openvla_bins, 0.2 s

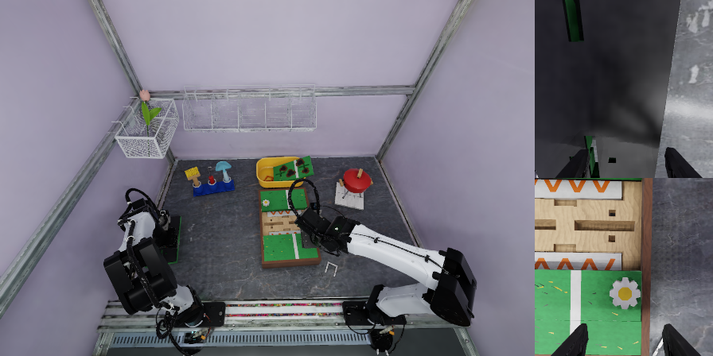R 166 215 803, -3 23 97, 100 -5 4, 55. L -380 263 840, -3 59 80, 99 -12 12, 59. Camera 877, -1 -64 -77

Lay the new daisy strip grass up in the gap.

128 128 128 128 128 128 149 128 128 129 130 128 128 164
